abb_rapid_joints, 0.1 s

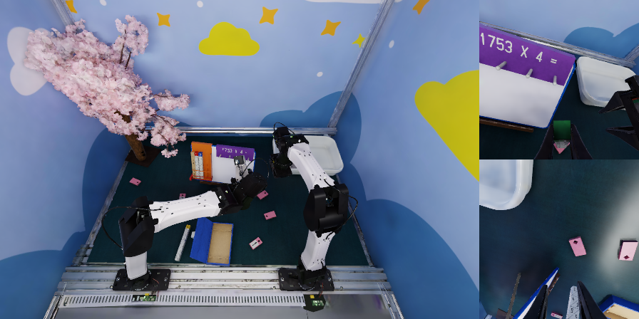R joints 12 107 100 -71 -3 90, 385 -216 161, 18 10 -98, -96 -18 -19, 28. L joints -63 110 88 -14 -46 -47, 343 -94 223, 90 -17 -40, -4 -95 30, 16. Camera -135 -51 894, 63 -1 -78, 0 -100 1
T_ROB_R: MoveAbsJ [12.0,107.2,99.7,-71.2,-3.4,90.2], vmax, fine, tool0;
T_ROB_R: g_MoveTo 28.0;
T_ROB_L: MoveAbsJ [-62.6,109.6,87.9,-14.4,-46.2,-47.0], vmax, fine, tool0;
T_ROB_L: g_MoveTo 15.6;

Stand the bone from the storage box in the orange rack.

T_ROB_R: MoveAbsJ [12.4,107.4,99.6,-71.1,-3.1,90.3], vmax, fine, tool0;
T_ROB_R: g_MoveTo 28.9;
T_ROB_L: MoveAbsJ [-56.6,99.2,87.5,-34.1,-36.0,-38.2], vmax, fine, tool0;
T_ROB_L: g_MoveTo 0.0;
